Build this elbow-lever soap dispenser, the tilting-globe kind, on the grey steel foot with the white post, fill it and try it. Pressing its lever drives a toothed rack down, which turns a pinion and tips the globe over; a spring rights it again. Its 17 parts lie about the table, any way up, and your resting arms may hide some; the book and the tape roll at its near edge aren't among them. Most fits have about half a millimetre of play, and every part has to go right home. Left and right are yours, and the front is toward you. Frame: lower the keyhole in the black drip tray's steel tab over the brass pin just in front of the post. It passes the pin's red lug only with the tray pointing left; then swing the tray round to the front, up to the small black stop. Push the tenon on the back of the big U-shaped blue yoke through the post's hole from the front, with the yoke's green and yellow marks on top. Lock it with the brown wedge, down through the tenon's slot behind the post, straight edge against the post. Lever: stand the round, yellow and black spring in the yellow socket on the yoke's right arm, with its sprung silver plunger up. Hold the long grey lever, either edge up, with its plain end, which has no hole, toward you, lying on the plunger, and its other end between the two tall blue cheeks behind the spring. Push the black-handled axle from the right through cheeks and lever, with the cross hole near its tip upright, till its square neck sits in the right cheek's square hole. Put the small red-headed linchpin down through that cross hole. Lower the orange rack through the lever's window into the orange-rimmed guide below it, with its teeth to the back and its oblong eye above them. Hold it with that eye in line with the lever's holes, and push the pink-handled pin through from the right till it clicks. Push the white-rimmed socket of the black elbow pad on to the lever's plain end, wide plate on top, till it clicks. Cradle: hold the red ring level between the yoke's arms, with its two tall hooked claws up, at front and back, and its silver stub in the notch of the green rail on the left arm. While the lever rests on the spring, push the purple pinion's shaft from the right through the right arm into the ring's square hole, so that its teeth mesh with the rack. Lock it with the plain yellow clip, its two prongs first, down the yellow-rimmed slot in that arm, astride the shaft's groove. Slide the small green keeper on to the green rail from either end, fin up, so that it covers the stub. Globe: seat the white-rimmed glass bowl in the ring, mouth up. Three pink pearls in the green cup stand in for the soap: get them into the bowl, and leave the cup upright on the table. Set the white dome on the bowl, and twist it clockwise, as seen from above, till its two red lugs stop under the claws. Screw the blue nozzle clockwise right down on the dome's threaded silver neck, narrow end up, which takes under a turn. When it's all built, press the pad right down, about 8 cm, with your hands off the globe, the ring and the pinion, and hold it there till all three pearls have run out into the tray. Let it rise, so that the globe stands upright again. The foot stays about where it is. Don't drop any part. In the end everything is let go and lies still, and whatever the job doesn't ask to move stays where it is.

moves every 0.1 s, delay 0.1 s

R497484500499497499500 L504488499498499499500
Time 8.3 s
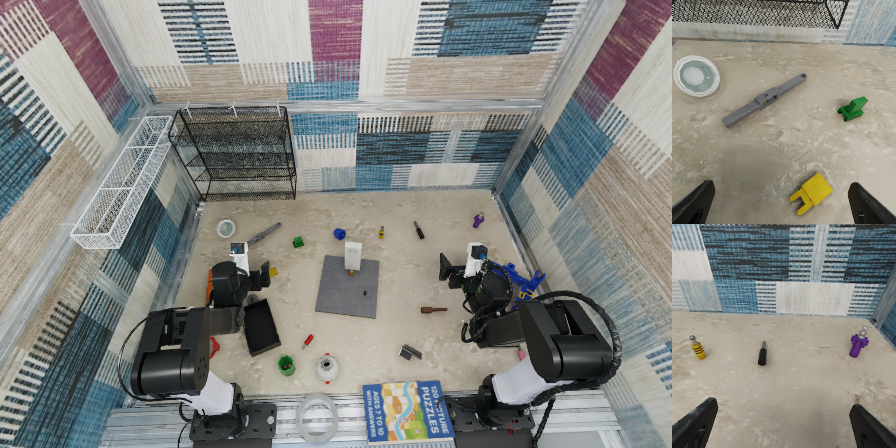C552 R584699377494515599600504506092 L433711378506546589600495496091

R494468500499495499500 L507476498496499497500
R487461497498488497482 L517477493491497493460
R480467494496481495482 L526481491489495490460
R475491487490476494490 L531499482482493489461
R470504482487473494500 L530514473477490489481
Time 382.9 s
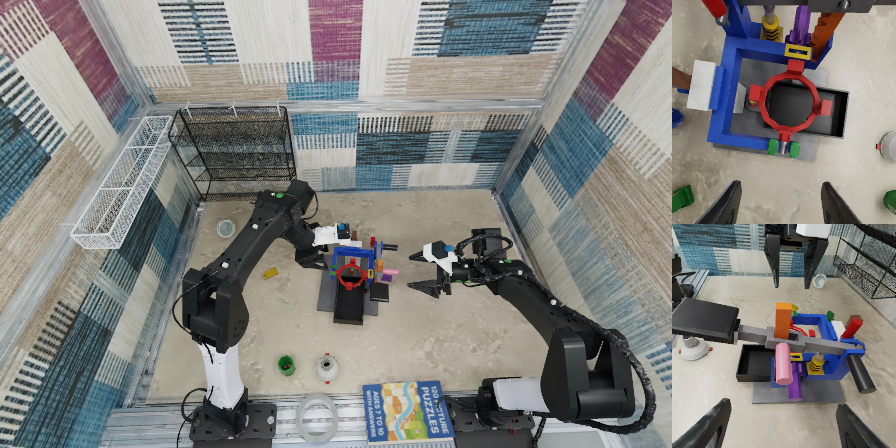C552 R543680352407531520520495598073 L488688364546589499505496400054

R517488470495517500500 L465509490494488517500
R516494473495516500500 L469509492494489515500
R518495487497519502500 L464511495494488517500
R520503499496522504500 L461514496494486519500
R525509515496525506500 L457517498493485521500
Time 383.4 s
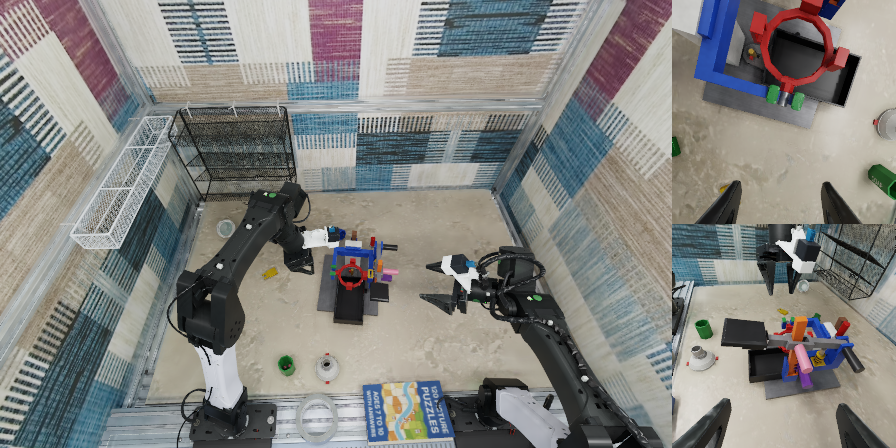C552 R549674341412528539539496592073 L476690363528596499519493402054

R528504529499526507500 L454520499493484523500
R528498536502524507500 L454524502492485524500
R527495536504522507500 L454528506491485525500
R519493527505515505500 L456532512491486525500
R512493518505510503500 L458530518493486524500
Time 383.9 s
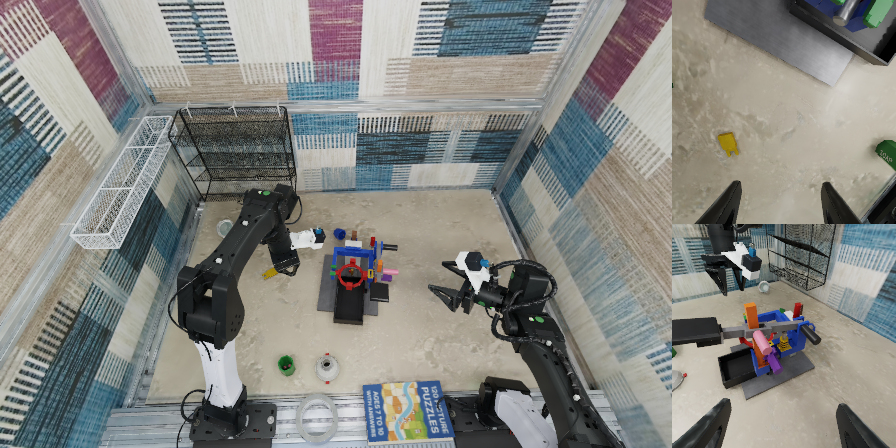C552 R558675349423522559561503579073 L460697365504600495537493408054

R506494511505506501500 L467522515495489519500
R505496507504505500500 L473524518496491517500
R504498505503504499500 L478527520496492515500
R504499504503504499500 L479532524496493515500
R503499503502503499500 L483526515495494512500
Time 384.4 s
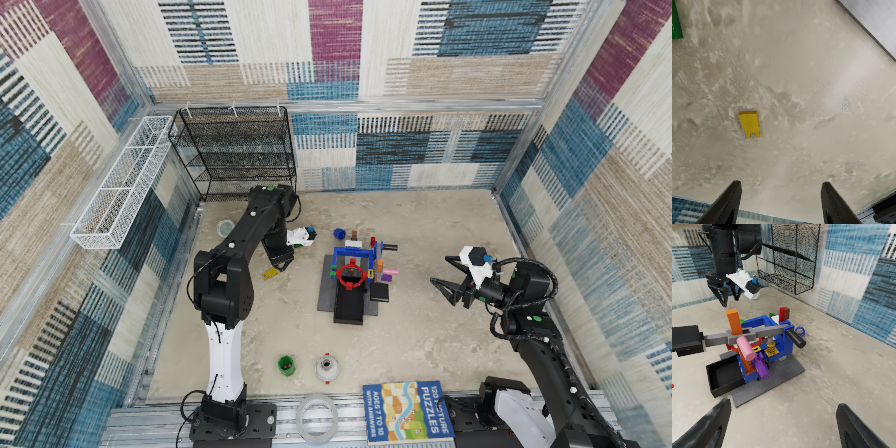C552 R560675351424520562564502577073 L452707375488599492548498412054

R502499502502502499500 L484524510496495511500
R501498502 L486521508496496509500
L487522509497496509500
L488523508496496508500
L489520504496497508500
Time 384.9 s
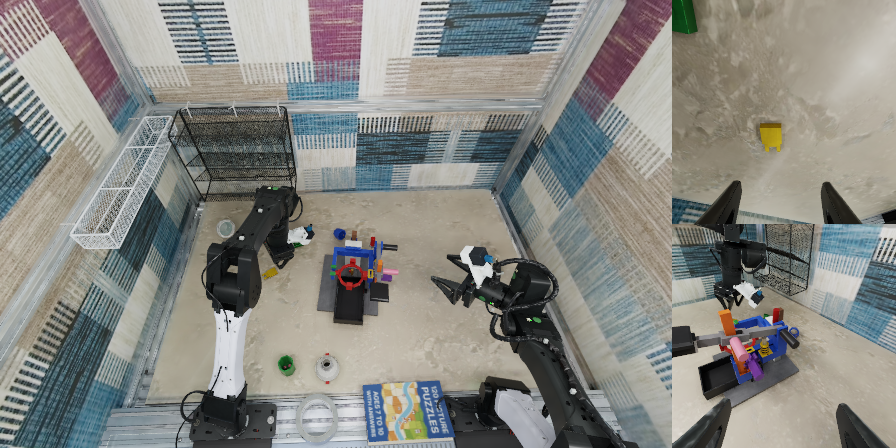C552 R560674352426519564566501575073 L449714380482598489551500414054

L491517502497497506500
L492515500498498506500
L493515500498498505500
L493517499498498505500
L493520497497498505500
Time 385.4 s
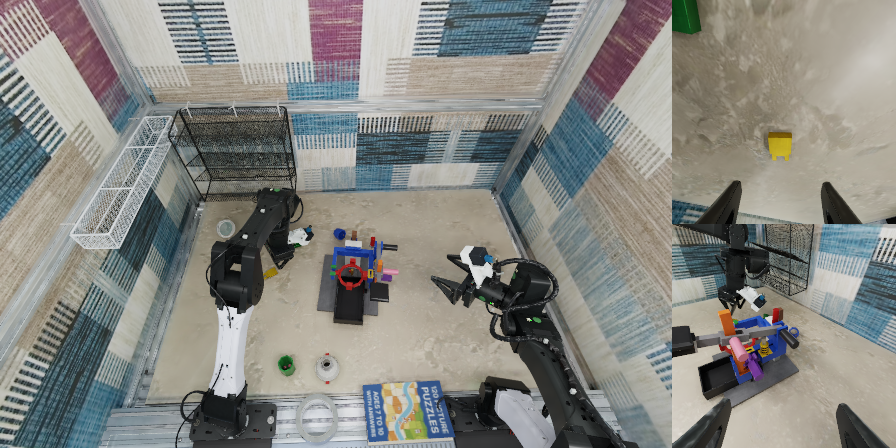C552 R560674352426519564566501575073 L448717382479597489552502414054

L493522496496498505500
L493521495495498505500
L493519495495498505500
L493515494496498504500
L493512494496498504500
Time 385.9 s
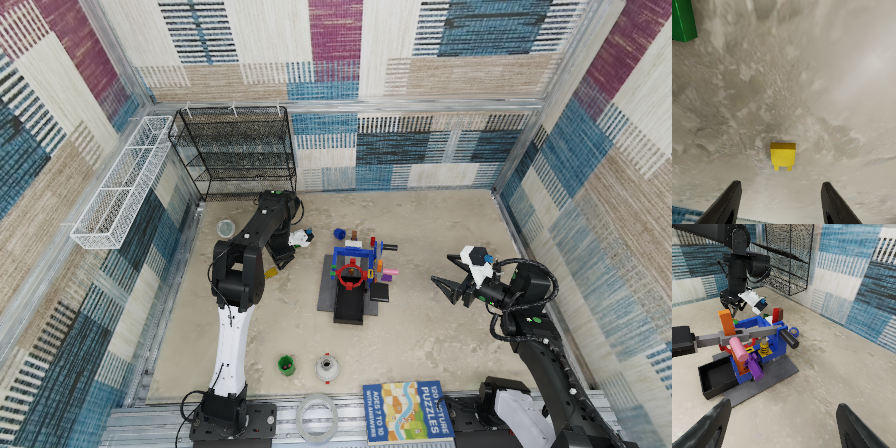C552 R560674352426519564566501575073 L448720382479597489552502415054

L493511494496498504500
L494510493496498504500
L495510493496499504500
L496508493497499503500
L498504496
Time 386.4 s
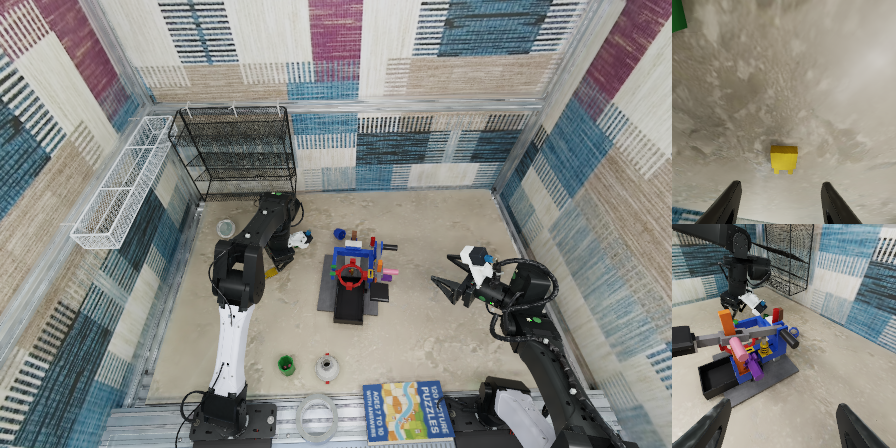C552 R560674352426519564566501575073 L446722382477596487553502415054

L499501498
hold
hold
hold
L501504499496501505500
L502508499492501510500
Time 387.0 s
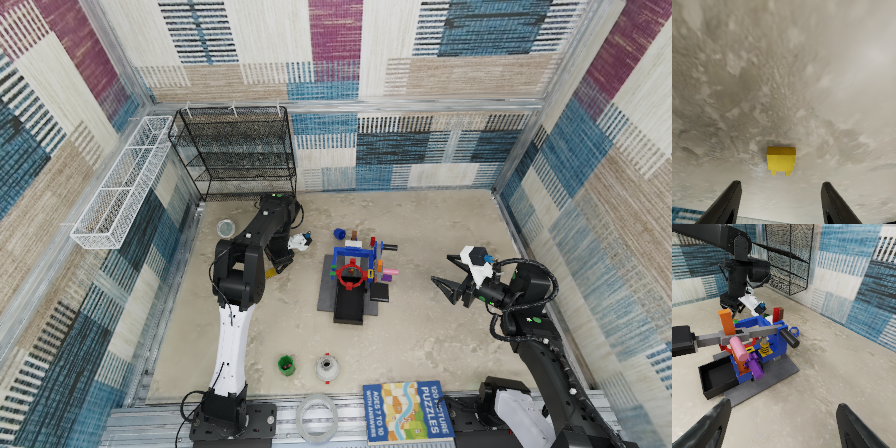C552 R560674352426520564566501575073 L446723381475596486554501416054

L502507499493501509500
L502502497495501506500
L500498493497501503500
L498498496
L497501498
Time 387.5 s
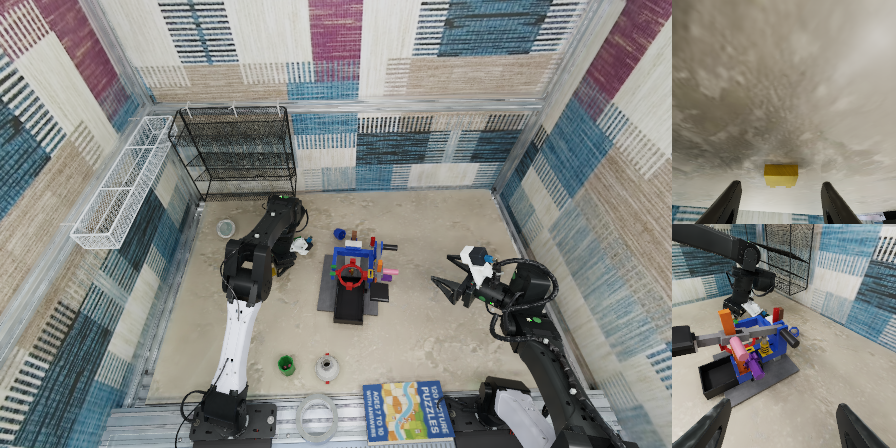C552 R560674352426520564566501575073 L445727380468592479554499416054

L499501498
L500500501
L500500503503501500500
L498501502503501500500
L498501502503501499500
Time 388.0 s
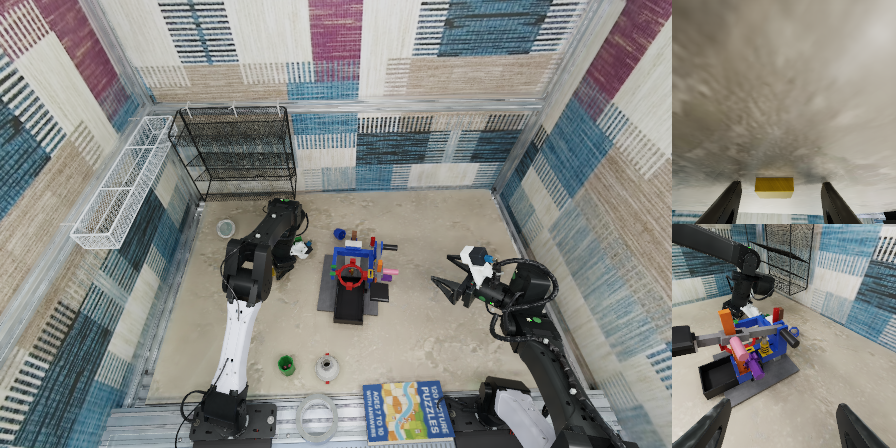C552 R560674352426520564566501575073 L444730379466591477553499415054

L499501502
L499501502
L499501502
L499501502
L499500502
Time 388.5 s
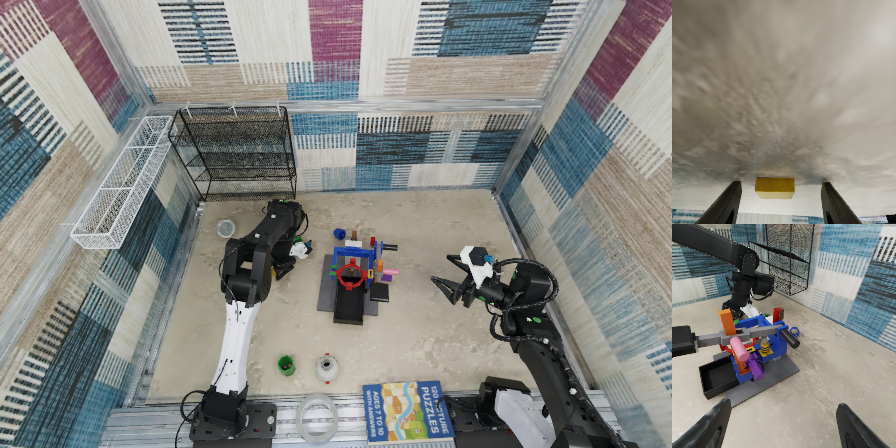C552 R560674352426519564566501575073 L444730379466592479553500415054

L499501502
L499501502
L499500502
L499501502
L499500502
L499500502501500499460
L499500502501500499460
L500500502501500499464
L500501503502500499477
L500500503502500499477
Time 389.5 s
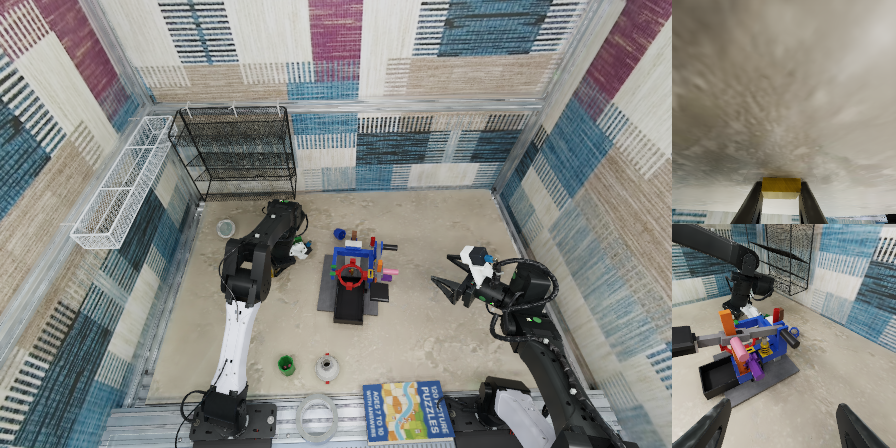C552 R560674352426519564566501575073 L444730379466592478553500415024

L500501503502500499477
L500501503
L500501503
L500501503
L500501503
L500501503
L500500503
L500500503
L500500503
L500493503
L500485503
L504477504502500497490
L508469505504500495490
L516459505505501491490
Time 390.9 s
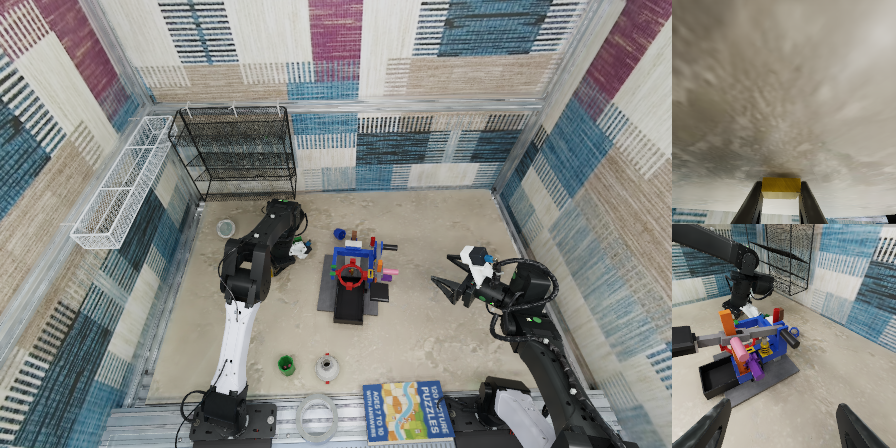C552 R560674352426519564566501575073 L444729379467592479554500416023

L522453502506501487490
L530441502509502483490
L537432502511502480490
L543426501513504477490
L546425498513505475490
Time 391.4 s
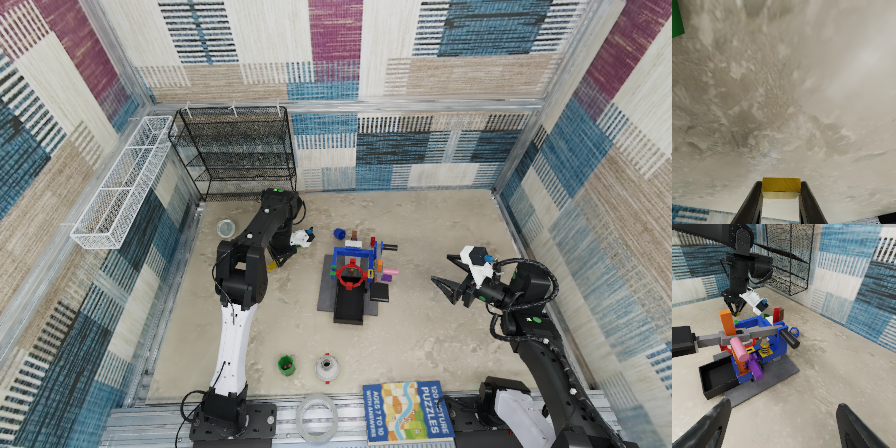C552 R560674352426519564566501575073 L450717382480597486554499416023

L549425493513507474490
L550425490513508473490
L550427489513509472490
L550429488513509472490
L550433487513510471490
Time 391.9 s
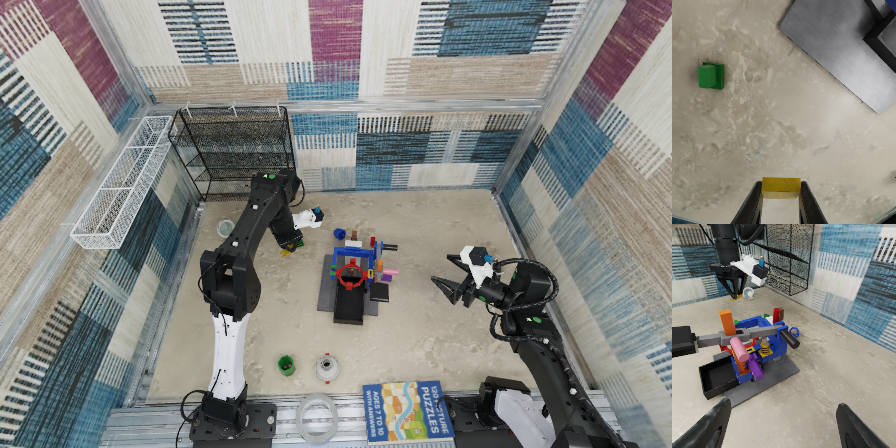C552 R560674352426519564566501575073 L463696381508600501549497413023

L552436487513511471490
L552441487513513471490
L553447487513514471490
L553455488512515471490
L553460489512515470490
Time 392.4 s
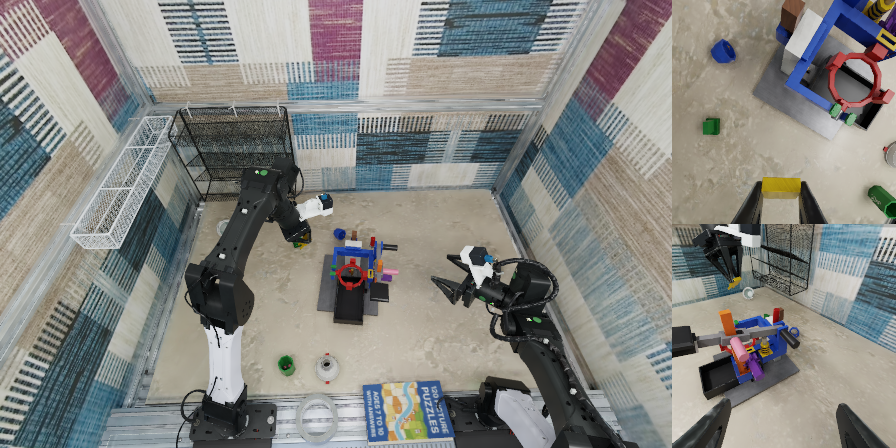C552 R560674352426519564566501575073 L478680377536593509539493408023

L553464491512516469490
L553467491513517469490
L553472492514518469490
L552476491514519468490
L550480488514519468490
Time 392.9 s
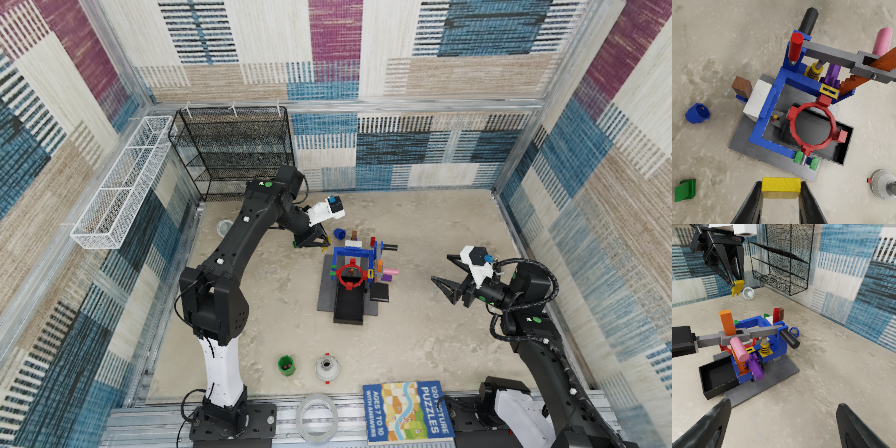C552 R560674352426519564566501575073 L493680372563577505522488403023

L549481487514519467490
L547482482515520467490
L546481480515520466490
L536474485515516472490
L532473488514513476490
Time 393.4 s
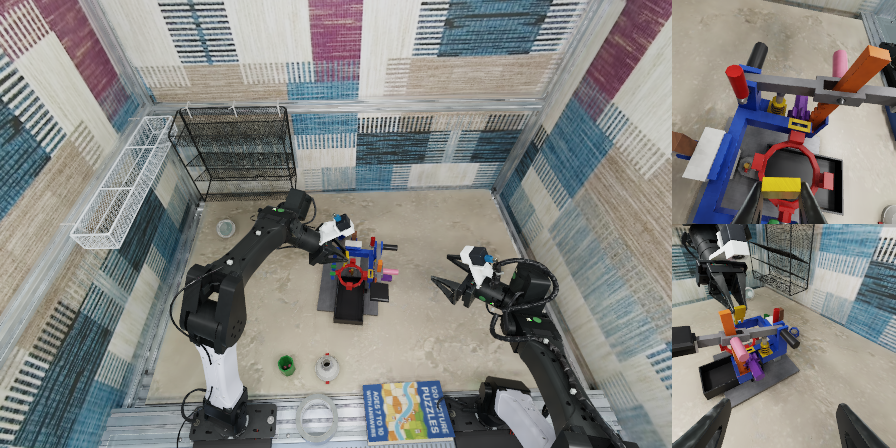C552 R560674352426519564566501575073 L505689365582558495503486401023

L529472491514511480490
L528477488512510482490
L525479488510509484490
L520476491509507486490
L518474494508506488490
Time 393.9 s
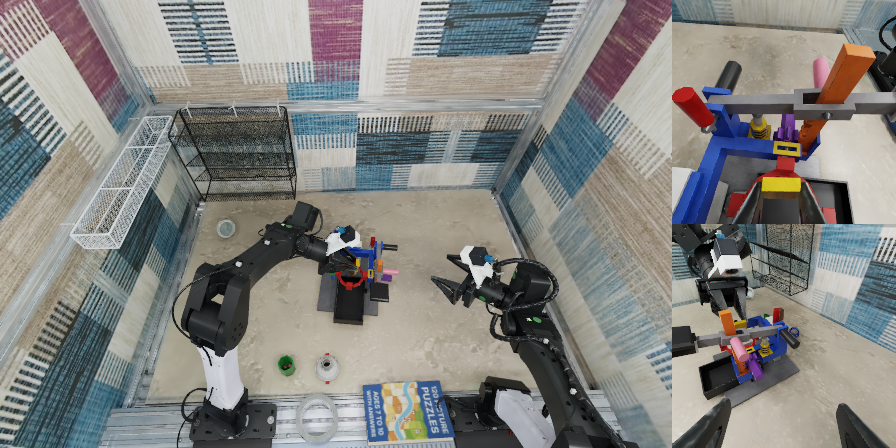C552 R560674352426519564566501575073 L511692363587549493496492400023

L517474495508505489490
L517476494507505490490
L517479492505505491490
L516479493505505491490
L516480494505505492490
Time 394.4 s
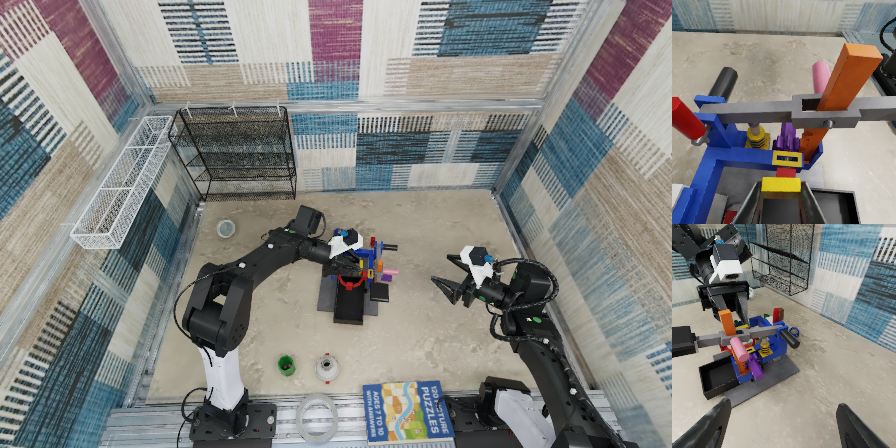C552 R560674352426519564566501575073 L513693363588547494496495400023

L515481494505505492490
L513480494505505492490
L511481494504505493490
L510481494504504493490
L510480495504504493490
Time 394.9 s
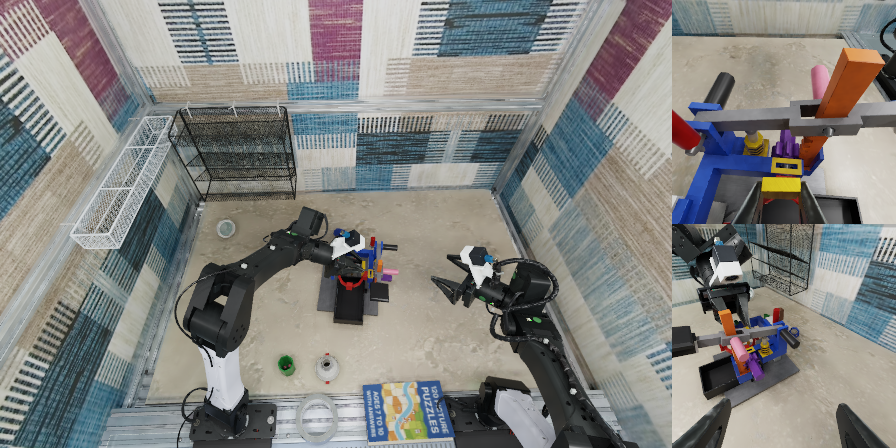C552 R560674352426519564566501575073 L515693363589546494495496400023

L510480495504505493490
L509480495503504494490
L508481495503504494490
L508481496503504494490
L507482496503504495490
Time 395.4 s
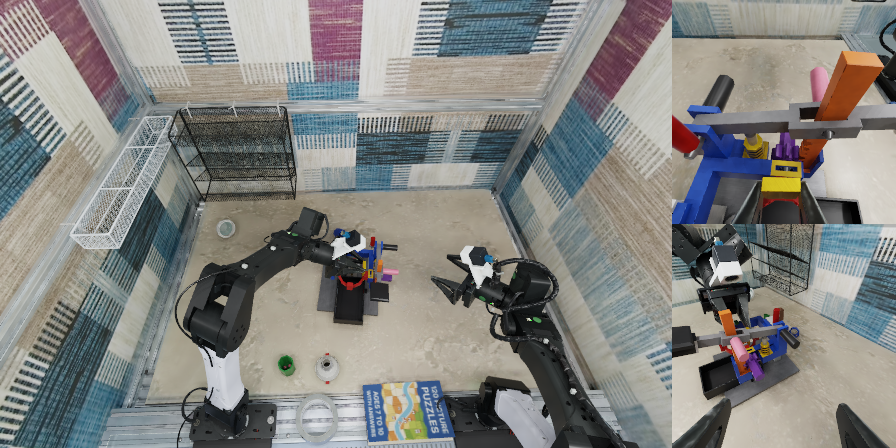C552 R560674352426519564566501575073 L515693362589545494495497400023

L507483496503504495490
L507484496503503495490
L507485497502503495490
L506488497502503496490
L498499505
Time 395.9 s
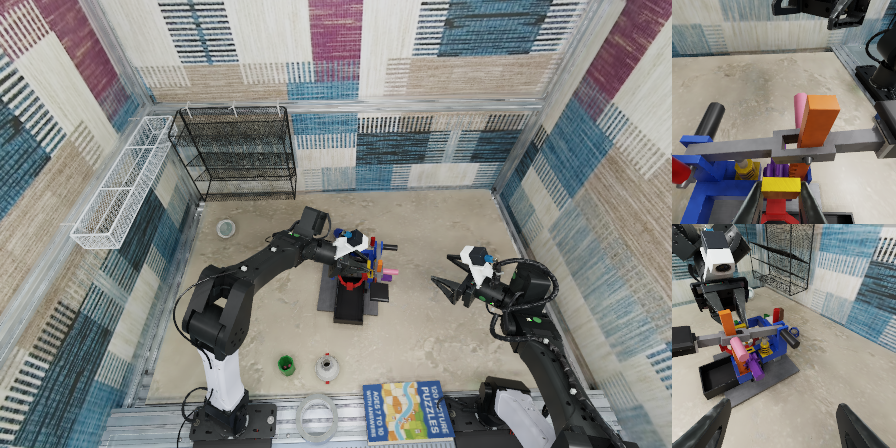C552 R560674352426519564566501575073 L519688359591539489489500401023

L492508509500496504490
L492511509499495505490
L492511508499496505490
L494511506499496505490
L496510504499497504490
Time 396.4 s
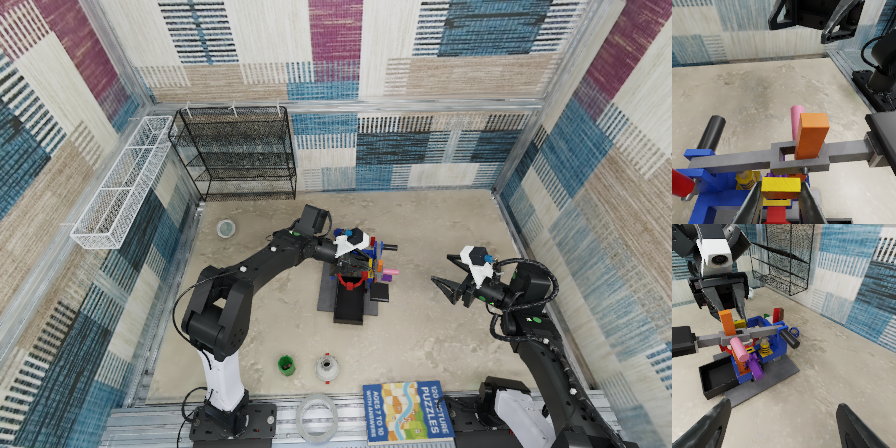C552 R560674352426519564566501575073 L519686360592538490489500401023

L498508503500498503490
L499506501
L499505500
L500504500
L500503499
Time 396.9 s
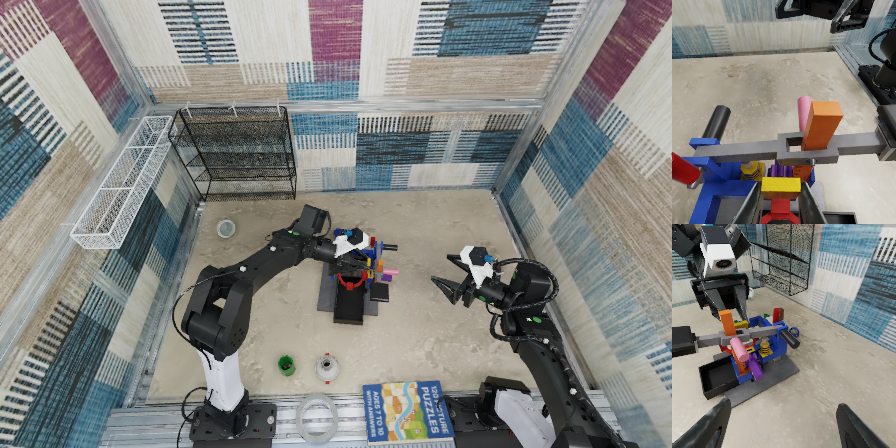C552 R560674352426519564566501575073 L518688361591541492491501400023

L500503499
L502505499
L505507499
L505507499
L507509499
L508511499498500501490
L507511499
L506510498
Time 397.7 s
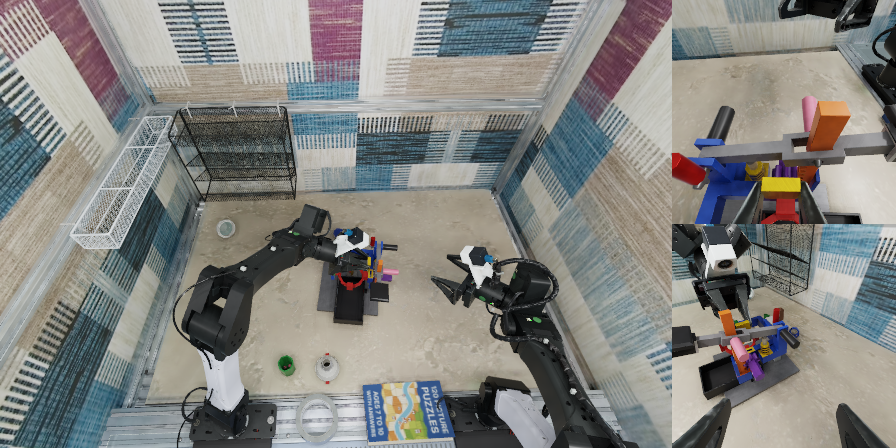C552 R560674352426519564566501575073 L518688362591541493492502400023

L506508497
L505506497
L505506497
L505506497
L505506497
L503505498
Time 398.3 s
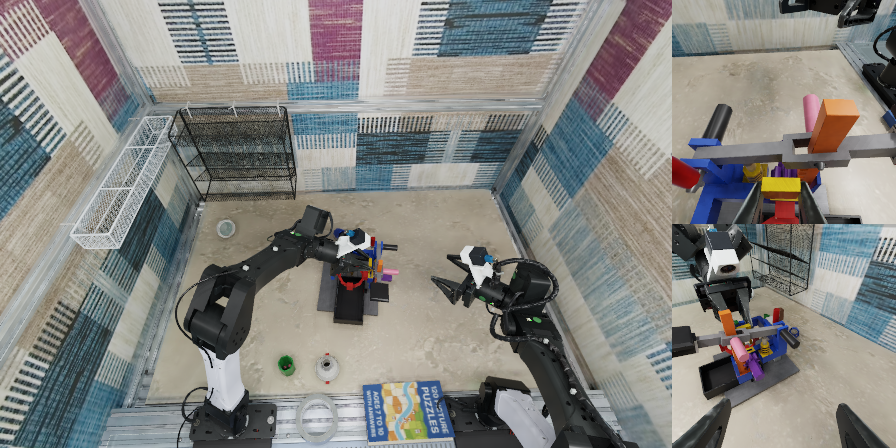C552 R560674352426519564566501575073 L519689362591541493492501400023

L501503499
hold
hold
hold
L500503498
L502505497499501500490
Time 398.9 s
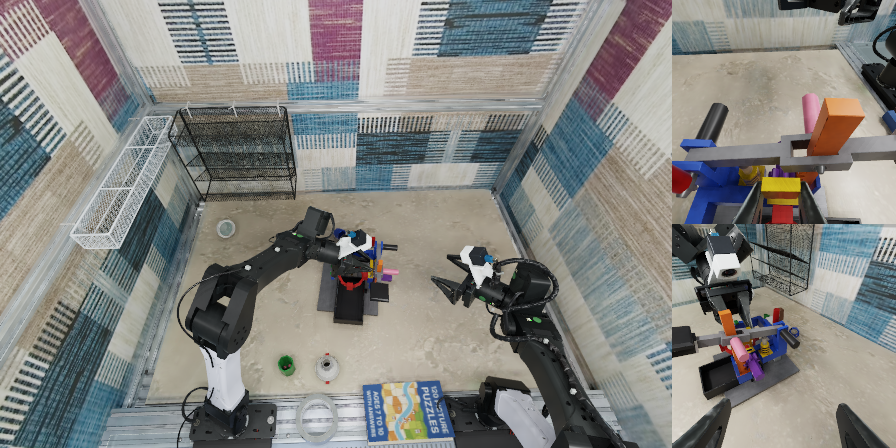C552 R560674352426519564566501575073 L520690361591541492492500400023

L502504497
L502501498
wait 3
L499502501
L498504502501500499490
L498506502
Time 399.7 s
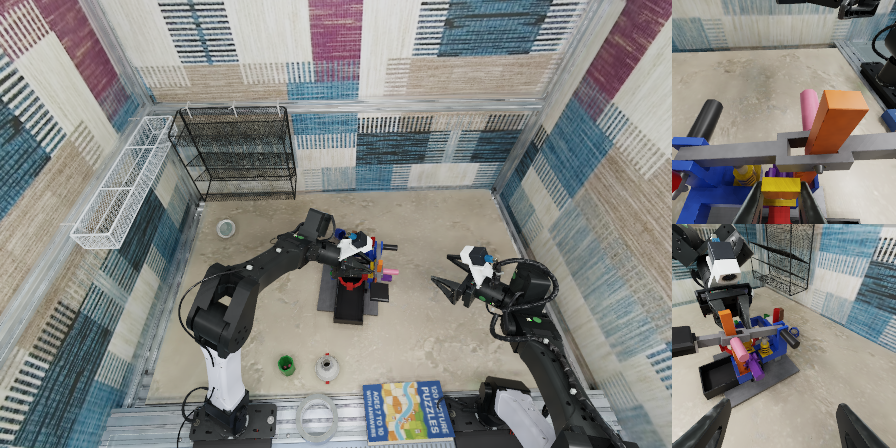C552 R560674352426519564566501575073 L520692361590542491491499400023

L499507502
L499507501
L499507501
L498506501
L498507501
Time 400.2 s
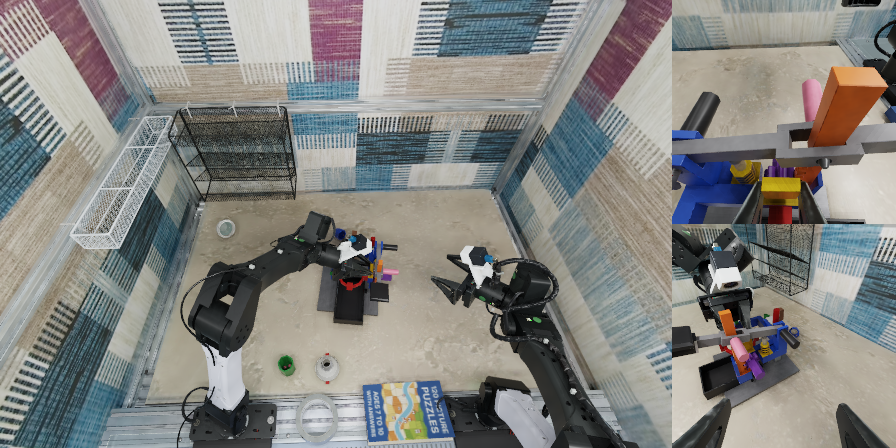C552 R560674352426519564566501575073 L520694361591541492491500400023

L498508501
L499509501
L499506501
L499504501
L498504501
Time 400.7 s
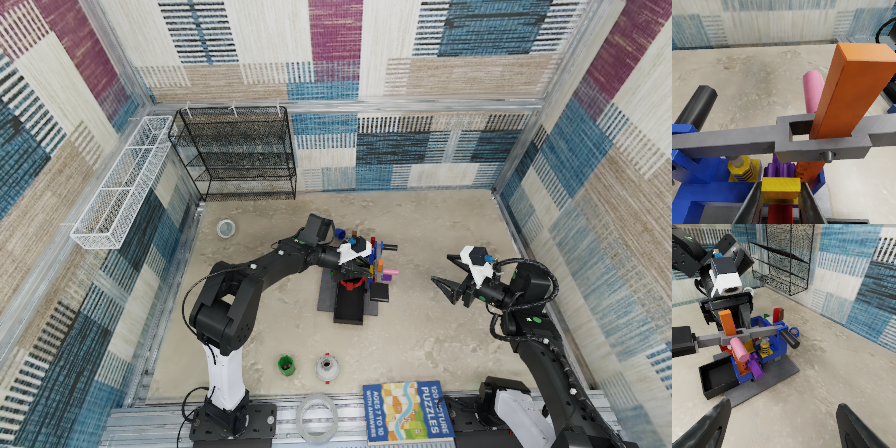C552 R560674352426519564566501575073 L520696361591541492491500400023

L498504501
L498504501
L499504501
L499504501
L499504501
L499504500
L500500500500500500490
hold
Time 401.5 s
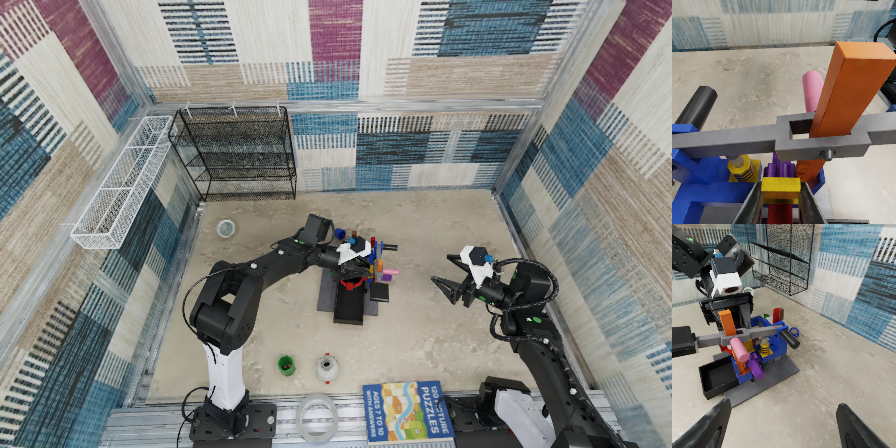C552 R560674352426519564566501575073 L520696361591540491490500400023

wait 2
L500500500500500500525
L500500500500500500525
L500500500500500500521
L500496500
L500493501
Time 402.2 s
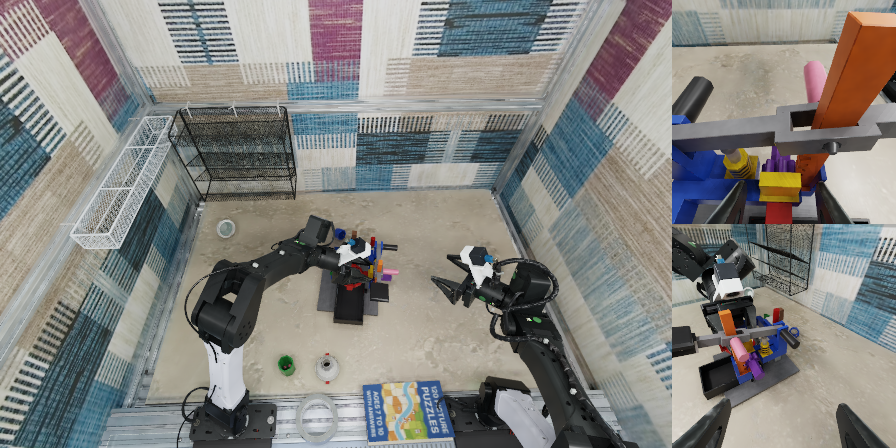C552 R560674352426519564566501575073 L520698361591541491491498400046

L500493501
L500493501
L501493500
L494491501
L489489502
L486487501
L488486501
L489484500
L491483499
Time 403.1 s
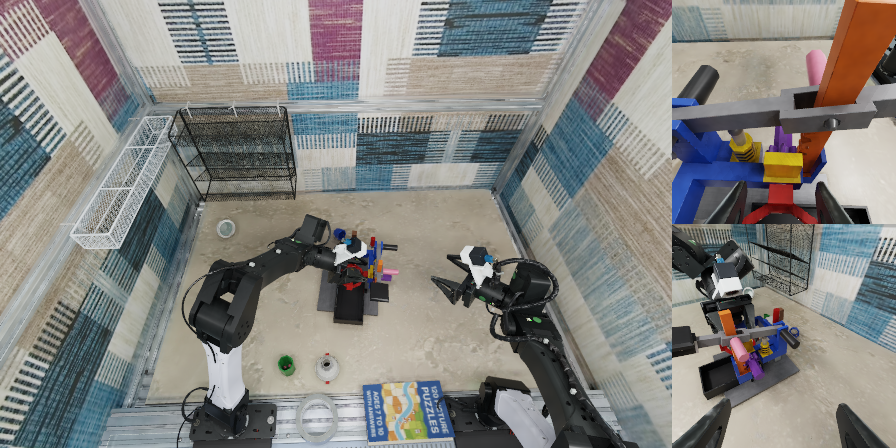C552 R560674352426519564566501575073 L517698361590542491491498400046

L491482499502501498500
L490481500502501497500
L490480500502501497500
L491480500501502497500
L495481499501502497500
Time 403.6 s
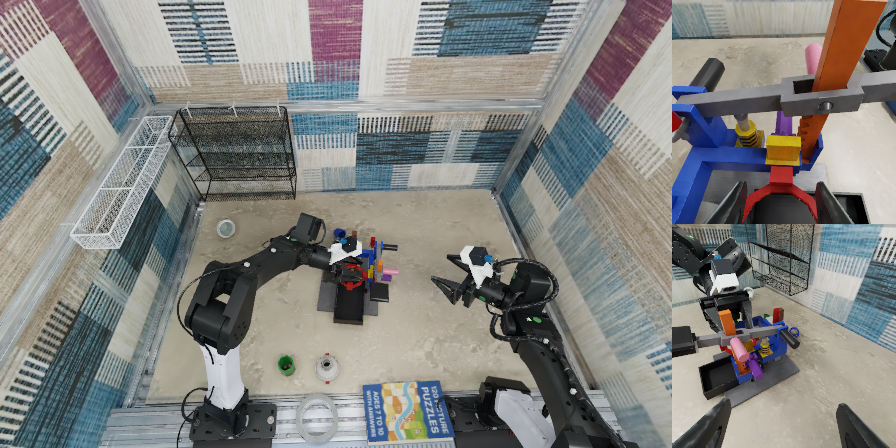C552 R560674352426519564566501575073 L514698362590543492492498400046

L498482498501502496500
L499483498501502496500
L500483498501502496500
L500483498501502496500
L500484499502502496500
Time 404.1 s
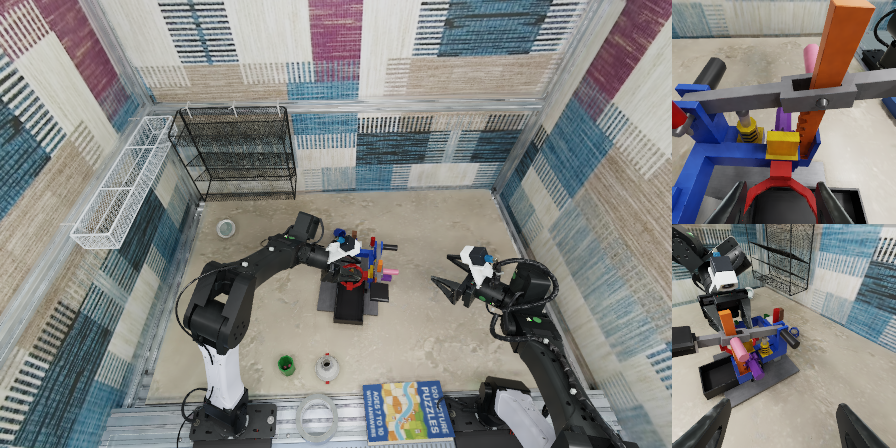C552 R560674352426519564566501575073 L513696361590543492492498400046

L500488500501501497500
L500495500
hold
hold
L500502500
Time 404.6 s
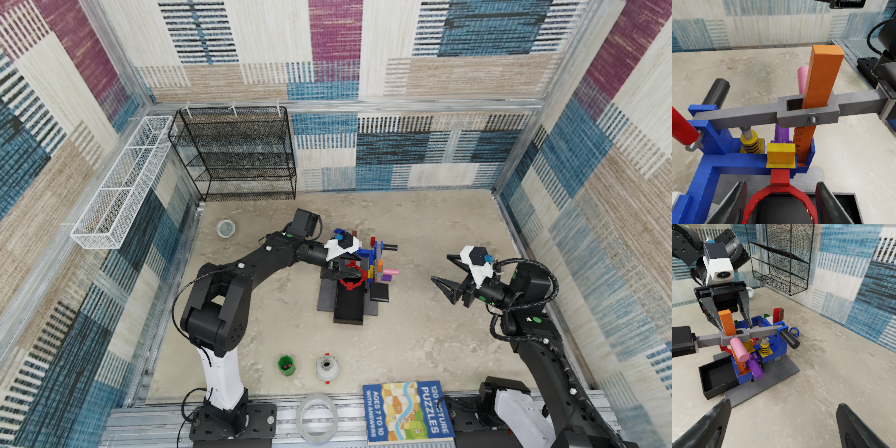C552 R560674352426519564566501575073 L513692361591540491490500400046

L500502500
L500502500
L500502500
L500502500
L500502500
L500502500
L500502500
L500502500
L500502500
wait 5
L495487497497497503500
L491472494494493506500
L485457490492489510508
L481445488491486512508
L480456493489483513500
L479476497485481515500
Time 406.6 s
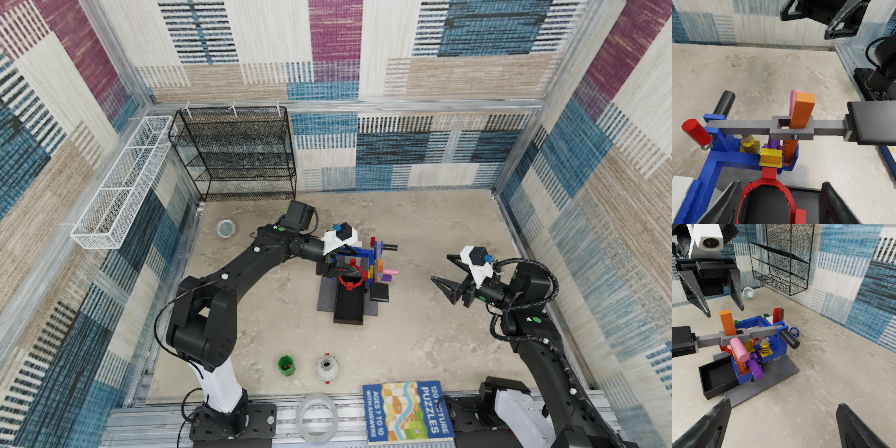C552 R560674352426519564566501575073 L509676358589546497501493400054

L479499505482479517500
L479511511481477518500
L480513516483476517500
L480513520485476516500
L481515524486476515500
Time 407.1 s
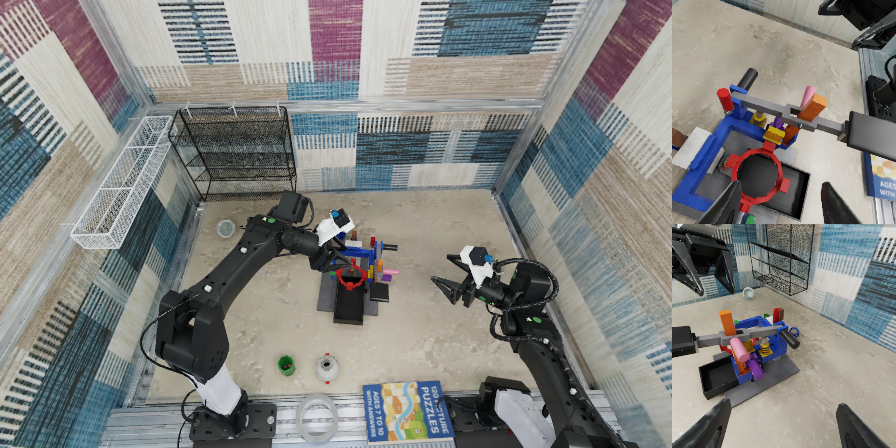C552 R560674352426519564566501575073 L504676360580560506524477406054

L480518526487476515500
L480524528487475515500
L479526528487474515500
L479526529488474515500
L478524530489474514500
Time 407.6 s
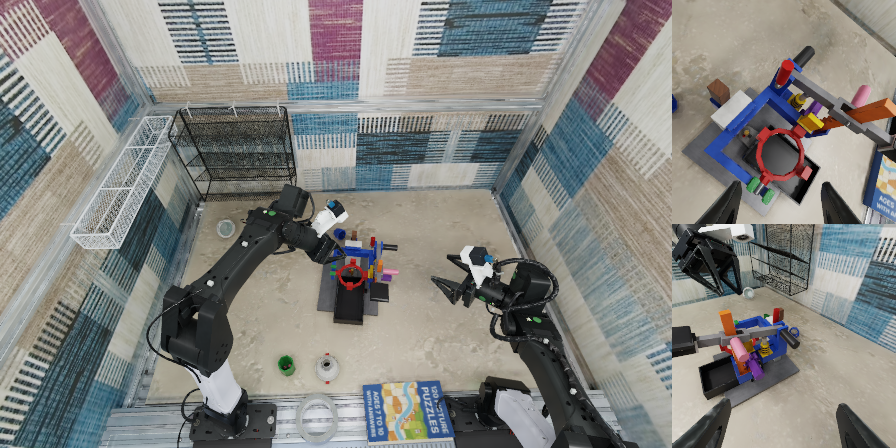C552 R560674352426519564566501575073 L498680367567573516552469421054

L477525531490473514500
L476525531491473513500
L476526531492472513500
L475526531492472513500
L474525531493471513500
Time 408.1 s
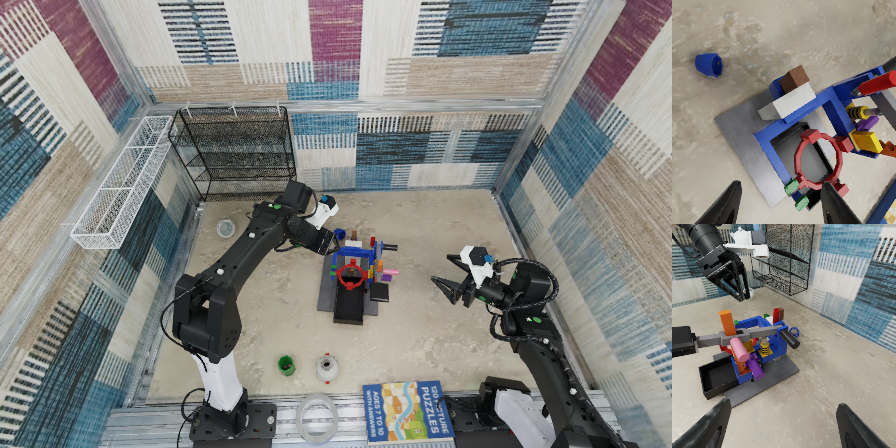C552 R560674352426519564566501575073 L492688376551583524577469444054

L473524531494471513500
L471524529495471513500
L470524529496471513500
L469524528497471513500
L469523528497471513500
